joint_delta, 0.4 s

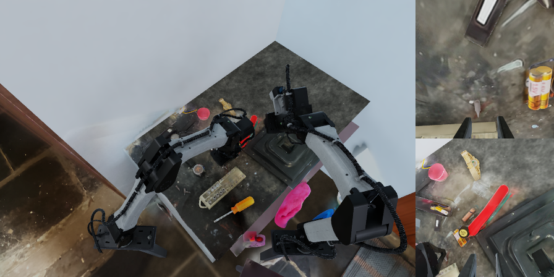R joints 14 85 72 -40 -9 6, 373 -190 203, 54 29 -79, 24 -95 -18, 20. L joints -51 134 112 -67 -1 -91, 291 -43 41, 3 -1 -100, 65 -76 2, 25. Camera -107 -3 936, 49 3 -87, 3 -100 -2

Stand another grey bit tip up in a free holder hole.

R500500500500500500501 L499506483510503490501
